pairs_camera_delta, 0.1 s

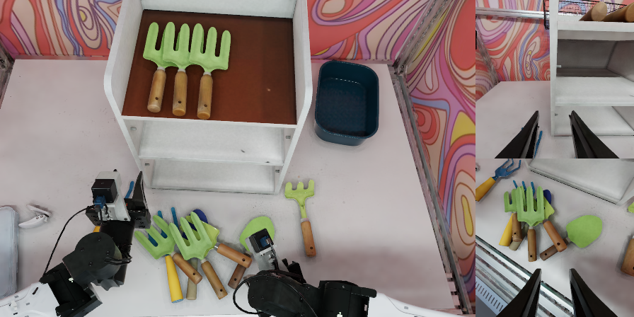R 39 232 751, -42 -3 91, 86 -34 38, 41. L -208 37 712, 4 -86 50, 100 6 3, 46. Camera 867, 5 -46 -89

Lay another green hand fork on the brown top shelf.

R: position x=-33 y=-10 z=-8 rotation rx=+5.7 ry=-4.4 rz=+4.4 grip=+1 | L: position x=+0 y=+0 z=+0 grip=+1
